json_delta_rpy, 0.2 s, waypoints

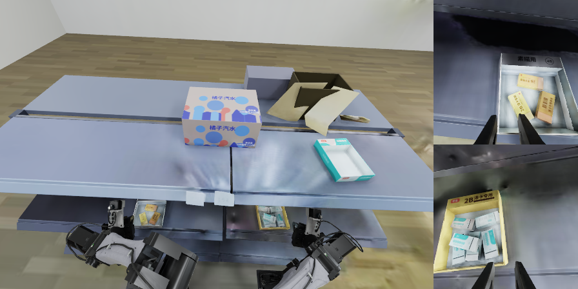R 183 -289 93, 80 4 -59, -6 -99 -14, 23. L 175 377 97, 80 3 -60, 9 -99 7, 23. Camera -108 47 844, 69 0 -73, 4 -100 3

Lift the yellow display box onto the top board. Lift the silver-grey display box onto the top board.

{"right": {"position": {"x": 31.1, "y": 10.8, "z": -8.3}, "rotation": {"roll": -7.7, "pitch": 0.7, "yaw": 5.0}}, "left": {"position": {"x": 21.0, "y": 4.0, "z": -7.2}, "rotation": {"roll": 3.8, "pitch": 0.0, "yaw": -2.9}, "grip": 0.26}}
